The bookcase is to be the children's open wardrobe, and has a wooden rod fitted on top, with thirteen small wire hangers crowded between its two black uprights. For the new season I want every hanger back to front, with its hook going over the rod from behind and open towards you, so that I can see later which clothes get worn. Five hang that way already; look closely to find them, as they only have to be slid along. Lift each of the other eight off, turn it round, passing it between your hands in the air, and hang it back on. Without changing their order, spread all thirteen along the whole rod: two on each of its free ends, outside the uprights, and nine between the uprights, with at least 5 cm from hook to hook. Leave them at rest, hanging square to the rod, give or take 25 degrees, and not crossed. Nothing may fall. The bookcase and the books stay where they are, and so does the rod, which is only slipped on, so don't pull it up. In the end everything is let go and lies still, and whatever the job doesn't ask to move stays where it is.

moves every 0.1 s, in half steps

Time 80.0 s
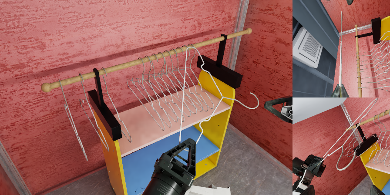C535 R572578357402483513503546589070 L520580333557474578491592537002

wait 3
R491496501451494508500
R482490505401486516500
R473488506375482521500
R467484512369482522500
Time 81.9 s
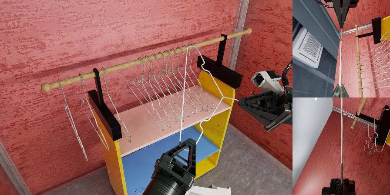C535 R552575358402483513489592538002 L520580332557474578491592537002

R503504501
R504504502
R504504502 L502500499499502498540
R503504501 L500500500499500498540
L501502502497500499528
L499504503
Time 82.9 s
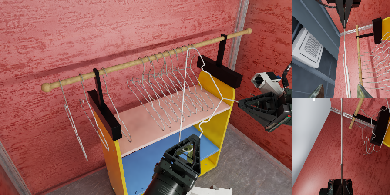C535 R552577358402484514491592537002 L520580332557474578491592538044

R537504491513500499499 L488514474497506499526
R571514485525500498499 L476524444498512501526
R573514488544506495499 L468524442500506500513
R559498493562510496499 L482512450502504503500
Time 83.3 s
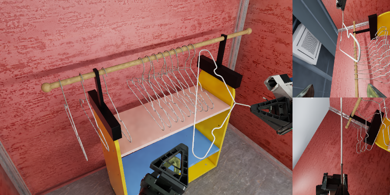C535 R562579357402485516494587549002 L513583327554474580491593536069

R526488495600516493499 L501500468502506503500
R498500504630524483499 L505504485501506502500
R485508510652530478499 L501510497
R487506509666532476499 L496512505
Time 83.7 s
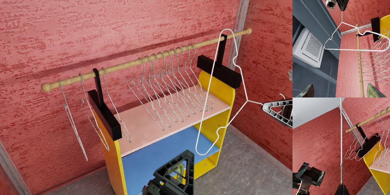C535 R565577356403482515506544590002 L515581322557474578489591539069

R488504508668534477499 L494512506
R492502505667534478499 L494512506
R493500504665532479499 L494510506
R496498505663532480499 L495506503
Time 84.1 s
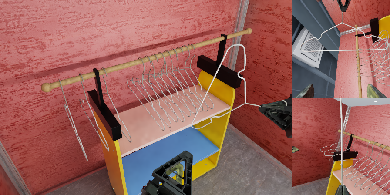C535 R564578357403482515521465591002 L514583323557474578490592538069

R496496505663532480499
R498496504663532480499
R498494504655530481499
R496496505648528483499
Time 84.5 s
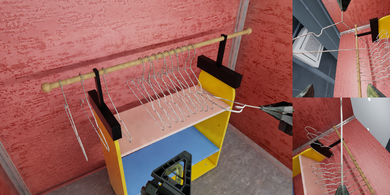C535 R564577356403481514523410536002 L514583323557474578491592538069

R496494505607520488499
R498492504568512494499
R497492502535506499499
R496492505517502501499
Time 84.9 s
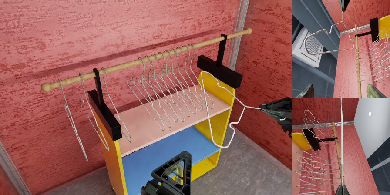C535 R564577356403481513519402500002 L514583323557474578491592538069

R496492505508500502499
R495492503
R495492503
R495492503
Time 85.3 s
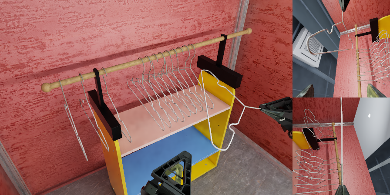C535 R564577356403481512519402497002 L514583323557474578491592538069

R498494504
R499494503
R502496499
hold
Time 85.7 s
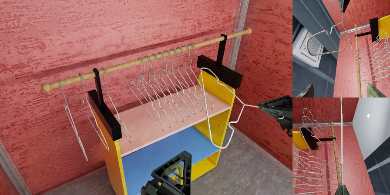C535 R564576356403480512520402497002 L514583323557474578491592538069

hold
hold
hold
R499500498536508496499
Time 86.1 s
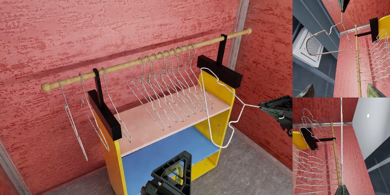C535 R564576356403479512520402496002 L514583323557474578491592538069

R499500498573514491499
R500500500573516491499
R500502500558512491499
R500502500537508495499 L514518507496496498500
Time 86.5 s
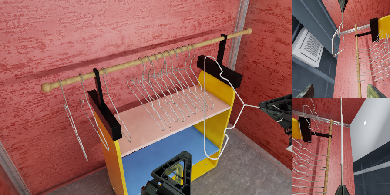C535 R564576356403479512516406469002 L514583323557474578491592537069

R500502500522504498499 L528536518493490497500
R498502501512502497499 L544540524492488498500
R498504501508502497499 L548534523497482502500
R498504501508502497499 L541512533499482503500
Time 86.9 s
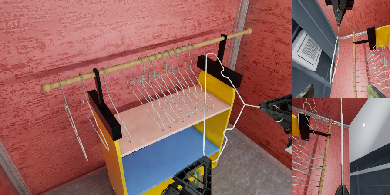C535 R564576356403479511516409463002 L525588323560476576493593535069

R499504503 L537488536506484506500
R499504503 L524474537508486505467
R498504501 L518468529509490503467
R498504501 L505476508507492500482
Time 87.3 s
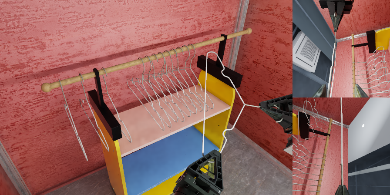C535 R564576356403479511515410460002 L531588330560477577492594534037

R498504501 L498480489507494500500
R498504501 L495484484507496500464
L498482482509498499464
R502494499 L500486488507498500486
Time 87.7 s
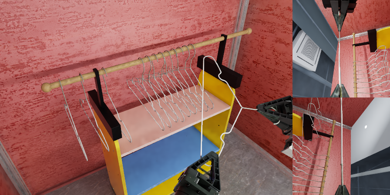C535 R563578356402482511513409461002 L531586329559476577492593535002

R506488498 L500492496
R507488500 L500494496
R506488501 L500494496
R504488500500502504540 L500494496
R504490500500502504540 L500494496
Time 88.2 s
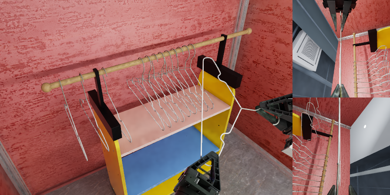C535 R563577356403480511514409461029 L531586329559476577492593536002

R504494500499500503527 L501494497
R502504499 L501492497
R497512499 L501494497
R496514500497498495500 L500494496
